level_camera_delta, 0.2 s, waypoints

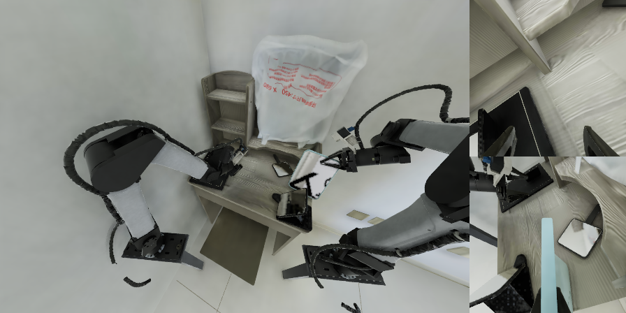R 332 388 338, -76 55 34, 58 35 73, 10. L -9 499 454, 40 55 73, 65 39 -65, 61. Camera 564, -2 72 70, 100 3 0

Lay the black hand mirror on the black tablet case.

R500500500501500499490 L569505490479523494511
